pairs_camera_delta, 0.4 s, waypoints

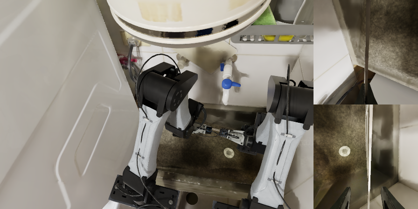R 353 135 902, 5 4 100, 24 -97 3, 47. L 105 78 941, 4 -1 100, -19 98 2, 3. Camera 969, -14 -56 -82

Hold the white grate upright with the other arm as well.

R: position x=+4 y=-2 z=+13 rotation rx=+0.6 ry=+0.9 rz=+1.0 grip=-1 | L: position x=+1 y=+0 z=+0 rotation rx=-0.1 ry=+0.2 rz=+0.0 grip=-3
